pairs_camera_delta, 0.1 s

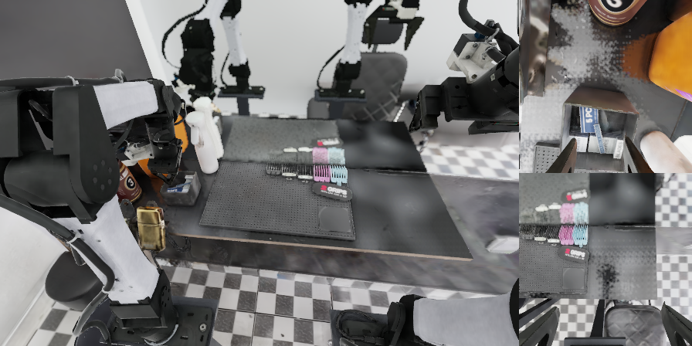R 316 -78 398, 9 25 96, 99 5 -11, 92. L -247 4 640, -18 63 76, -7 -77 63, 40. Camera 559, -5 -68 -73

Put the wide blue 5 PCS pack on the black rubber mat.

R: position x=+0 y=+0 z=+0 | L: position x=+0 y=+10 z=+9 rotation rx=-2.9 ry=+0.1 rz=+0.1 grip=-1
